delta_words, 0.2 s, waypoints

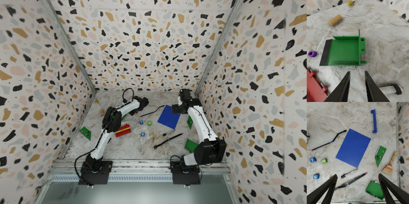R 219 657 470, 0 90 44, 100 -1 1, 93. L -197 804 568, -63 71 33, 47 1 88, 33. Camera 872, 3 76 64, 100 -4 0

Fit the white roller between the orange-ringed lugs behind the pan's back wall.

R right 0 tipaway 0 L left 12 down 5 away 11 tipaway 1 tipright 1 open 1
